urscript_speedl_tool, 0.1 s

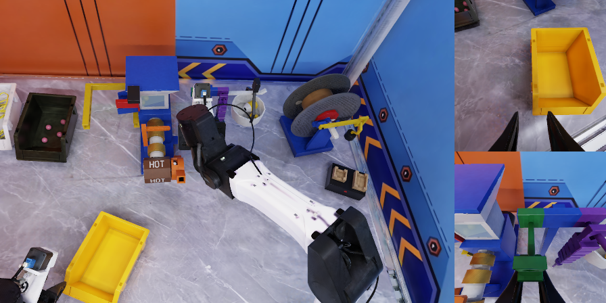R 20 657 474, -12 50 86, 99 1 13, 20. L -241 740 113, 23 74 63, 94 0 -34, 37. Camera 847, 12 85 51, 99 -14 0

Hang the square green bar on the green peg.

speedl(in_tool([0.009, 0.001, 0.024, 0.00, 0.00, 0.00]), a=5) # right
rq_move(236) # right
speedl(in_tool([0.000, 0.000, 0.000, 0.00, 0.00, 0.00]), a=5) # left
rq_move(158) # left
